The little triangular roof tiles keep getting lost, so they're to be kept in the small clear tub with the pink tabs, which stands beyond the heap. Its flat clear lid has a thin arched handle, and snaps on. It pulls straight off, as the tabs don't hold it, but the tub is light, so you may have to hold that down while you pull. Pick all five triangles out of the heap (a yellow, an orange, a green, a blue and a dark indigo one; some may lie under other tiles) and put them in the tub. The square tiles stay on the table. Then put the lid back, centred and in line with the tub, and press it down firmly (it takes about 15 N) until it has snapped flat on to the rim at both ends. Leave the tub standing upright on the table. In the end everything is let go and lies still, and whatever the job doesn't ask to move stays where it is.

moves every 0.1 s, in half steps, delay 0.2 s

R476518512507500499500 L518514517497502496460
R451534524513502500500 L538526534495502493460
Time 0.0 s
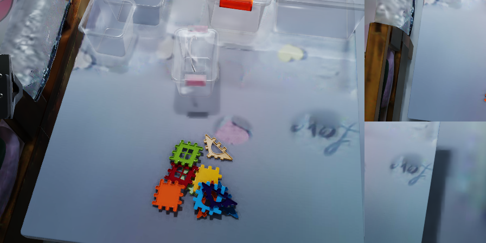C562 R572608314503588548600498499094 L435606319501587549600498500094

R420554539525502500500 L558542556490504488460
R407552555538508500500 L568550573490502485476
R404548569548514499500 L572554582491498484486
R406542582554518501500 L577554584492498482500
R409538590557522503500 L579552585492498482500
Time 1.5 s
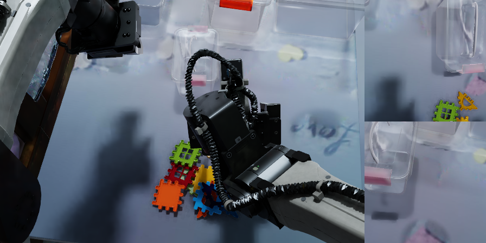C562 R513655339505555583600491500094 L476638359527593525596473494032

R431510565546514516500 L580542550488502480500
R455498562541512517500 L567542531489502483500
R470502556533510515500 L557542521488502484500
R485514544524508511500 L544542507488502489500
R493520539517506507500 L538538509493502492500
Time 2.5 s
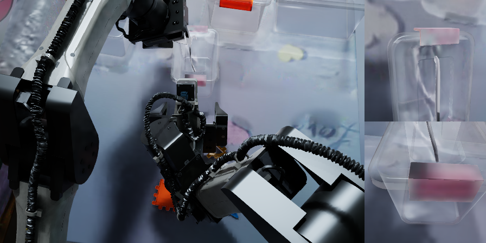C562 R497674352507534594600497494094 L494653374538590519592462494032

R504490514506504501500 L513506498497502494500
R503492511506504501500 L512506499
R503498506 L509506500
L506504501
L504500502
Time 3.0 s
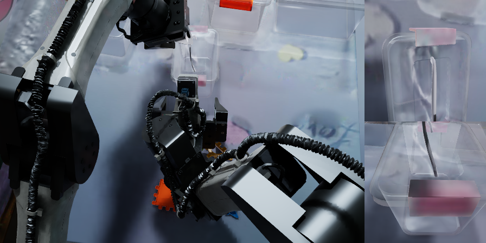C562 R497672354507532595600499493094 L495653374540590518592460494032

L504496502
L501494503
L501494503
L501494503
L499496502
hold
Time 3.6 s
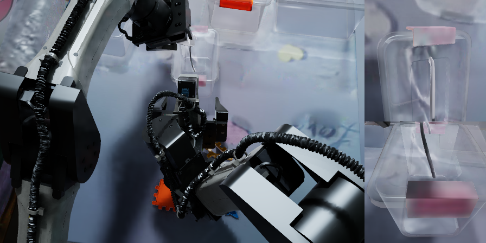C562 R498672354508531595600499492094 L496654373541589517591459494032

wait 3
R506502514503498499500 L504506500499498502500
R513502527507498499500 L508512502
R511506540509496500500 L512518502499496502500
R503504545509494500500 L513526505499494502500
R490500544505492503500 L509530505498494504500
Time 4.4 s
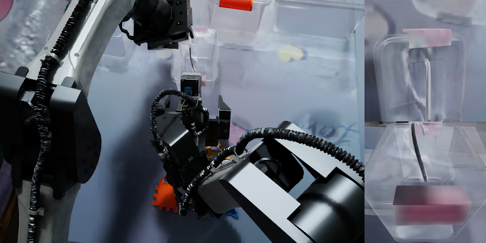C562 R500673357510529595599497490094 L497654374542589518591459494032

R484496543505490503500 L502536501495494504500
R483496541503490504500 L497538501494496506500
R485500537501490503500 L496542500494496506500
R486502522499490502500 L495538497494496506500
R485504510497490501500 L495532497494498506500
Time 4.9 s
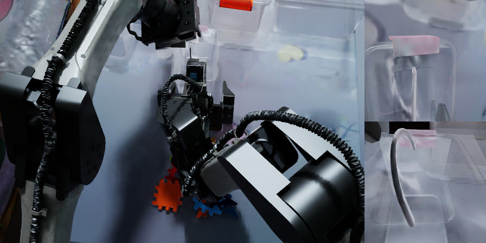C562 R502674365511526596599498489094 L500654375543588520590457495032

R484506500497490501500 L493528496494498506500
R485506499497490501500 L490524497496498507500
R485506499497492501500 L490522497496498507500
R485506499497492501500 L492520498497498505500
R489504499497494501500 L492520498497498505500
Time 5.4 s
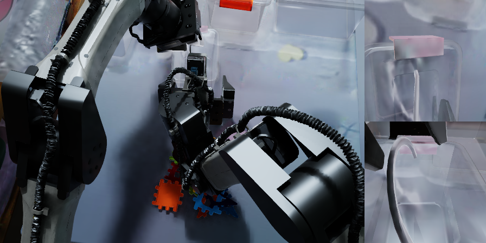C562 R502674368510525596599498490094 L500657375543588519590457496032

R492504498 L493518496
R494504499 L495512497
R496504498 L498506499
L498504499
L498504499
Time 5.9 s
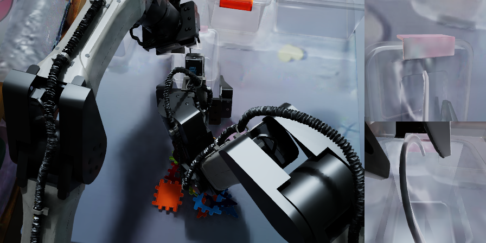C562 R500674368507526596600499493094 L499659375541589519591459497032

L498504499
L498504499
hold
hold
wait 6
R502498501500500500460 L501504498498500499468
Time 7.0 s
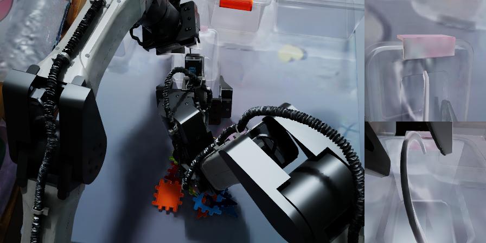C562 R500674368507527596600499493094 L499659375541589519591459497032

R502498501500500500460 L501504498498500499468
R500498500500500500460 L501498498498500499488
R498498499502500501460 L498500499499500502495
R500500500502500501460 L498498499499500502495
L498500499499500502495
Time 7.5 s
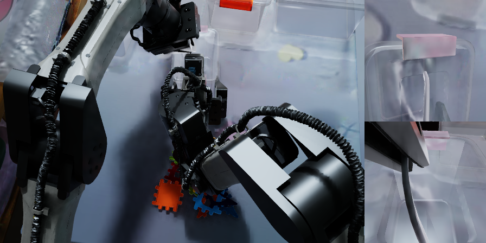C562 R500674368507527596600498493076 L499659375541589519591459497005

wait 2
R513560475481498485490 L503488504503500499495
R529622450459494471490 L506480510507500495495
R545668424440492459490 L518446526518502487495
R563710400425490449490 L530414541529504479495
R563706400425492449490 L536392551538506475495
R559700402427492450490 L543372559545508472495
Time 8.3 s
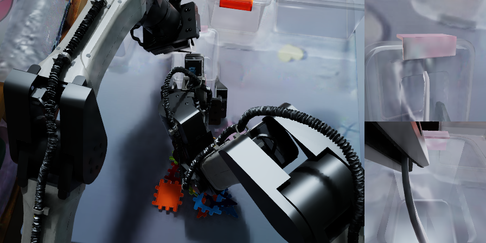C562 R500674368507527596600498493076 L499659375541589519591459497005

R559698402427492450490 L543366559547508468495
R561698403429492451490 L544362562549508467495
R561698403427492450490 L543366559548508469495
R561698403427492450490 L541370558546506470495
R549668422441494457490 L534382550538506475495
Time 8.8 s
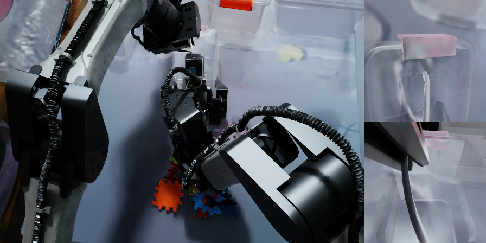C562 R500675368507527596600499493076 L500659375540590518591459497005

R538638441453494466490 L527394542531504480495
R525594461468496476490 L519404533524504485495
R515556481482498486490 L510418524517502489495
R508530489491500491490 L501430514512500495495
R499502497501500498490 L494442503504498500495
R498506495 L495442502505498498495
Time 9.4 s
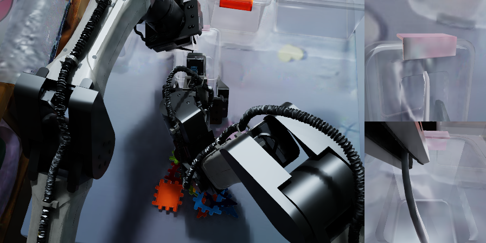C562 R501674368508527596600499492076 L500659375540590516592460497005

R499512493496500495490 L495448502506500497495
R500518491494500494490 L496456503508500498495
R504518493494500494490 L498456504509500496495
R504518493494500494490 L498458504509500496495
R504520493492500494490 L499458502509500496495
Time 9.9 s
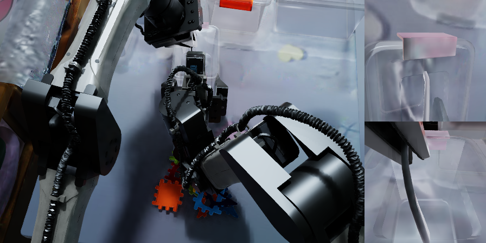C562 R500673369507525597600501493076 L500657375538591515592462498005

R504518493494500494490 L499458502509500496495
R504518493494500494490 L499460502507500495495
R504518493494500494490 L499460502507500495495
R504518493494500494490 L501460503507500495495
R504518493494500494490 L501462503507500495495
R506516494494500494490 L501462503507500495495
R505514496496500495490 L503464504509500496495
R506514497496500495490 L503466506509500496495
R506512497 L503476506507500495495
R504506497 L505514507
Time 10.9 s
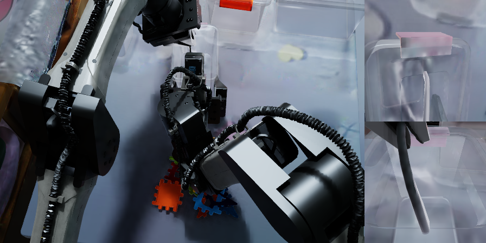C562 R500674368507525596600500493076 L499652375539591517592461498006

R505512496496498495490 L506520506
R503512495 L506520506
R503510495 L506518506
R499504497 L505512507
L504510505
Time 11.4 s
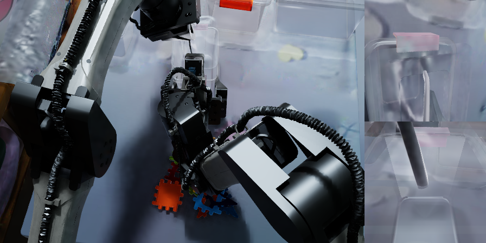C562 R500674368508526596600499493076 L499650375539590518592461497005

L498516495495500504495
L496520491493500505495
L496520491493500505495
L496518491493500505495
R497494501502500501519 L496518491493500505495
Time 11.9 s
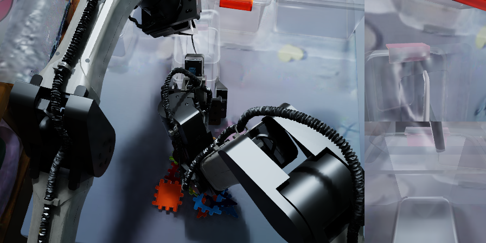C562 R500674368508526596600498493076 L500649377542588521590458495005

R498486504502500501519 L496518491493500505495
R494446490508500506517 L497520494494500506495
R485388485520500518500 L499518493494500503495
R483376473523502521500 L486498492495500502495
R479364471526502523500 L472482497
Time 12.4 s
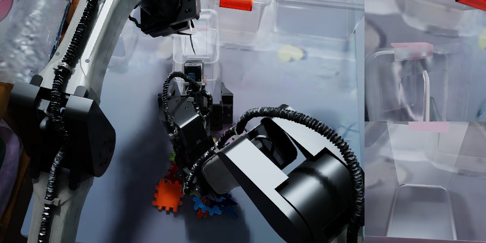C562 R502678365508531595600494494093 L500649377541589521591459496005

R476326473537504533500 L448474495
R481296476543508539500 L423480491
R492238477546510545500 L403490482492502502495
R501198478546510550500 L399484480496504503495
R513196466537508545500 L401472474503506499495
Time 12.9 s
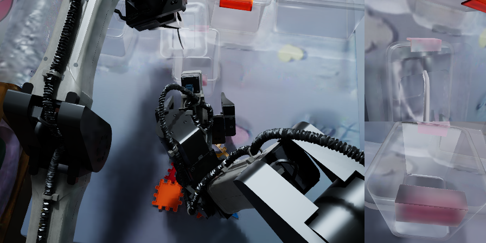C562 R500669354504531595600492498093 L492644376540589521591459499005

R525218454528506537500 L405446479514508496495
R519342431485492508500 L404436489523508494495
R507448411448476483500 L398446491525510495495
R501538392417464465500 L395468485520510497495
R499590379399456455500 L394478482517510498495
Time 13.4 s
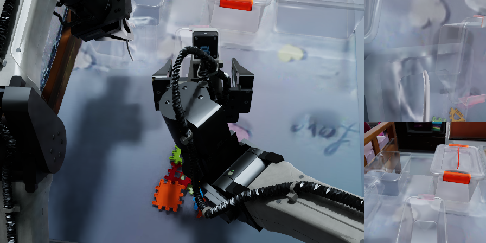C562 R503632345500527596600500500093 L469644370538591515592461505005

R504600366393456454500 L396482483517512498495
R505596360390456455500 L399480480517512498495
R502572365398458461500 L419476482517512498495
R501546371408460469500 L441476480515512497495
R498506397432468482500 L474474486513512498495
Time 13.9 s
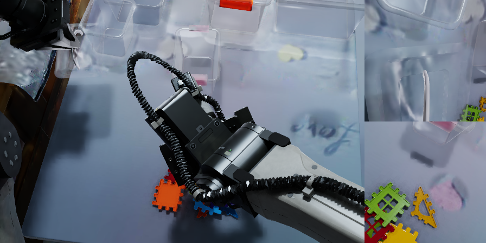C562 R507656320501584554590476536093 L446644366538591518592460504005

R490482425452474492500 L497474489511512497495
R482468461476484503500 L509474491510510498495
R475464491493492510500 L510474490508508498495
R471462512506498514500 L510474490508508498495
R465460522512500516500 L509474491508506498495
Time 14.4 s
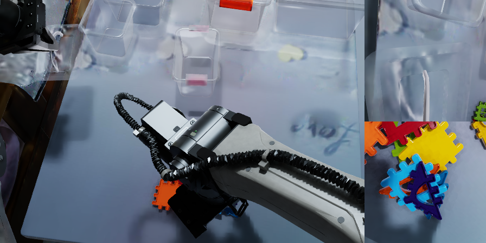C562 R511664300513598511577483561093 L439644366539590520592460501005

R464460529514500516500 L509478491506506497495
R463460530517500516500 L507486495
R468466526515502515500 L504498497
R480478516510502510500 L501506498
R486486513509502509500 L500508500
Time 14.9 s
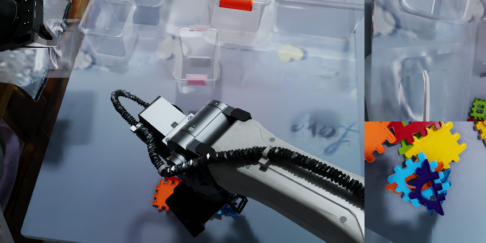C562 R509662301512599511576484562093 L440640365540589522591459497005

R489488512507502508500 L500504500
R490488510507502508500 L500504500
R490488510508502506500 L498504499
R494490508506502506500 L499504502
R494494506 L500504500
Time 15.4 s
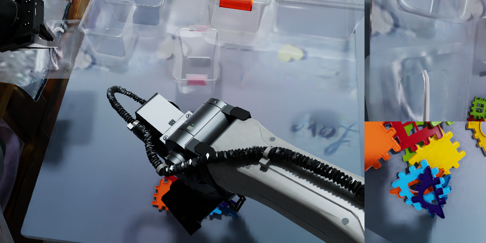C562 R508660302510599513576484562093 L440640364541589522591459496005

L500504500
L499504502
L500504500
hold
R503514499498482495461 L500504500
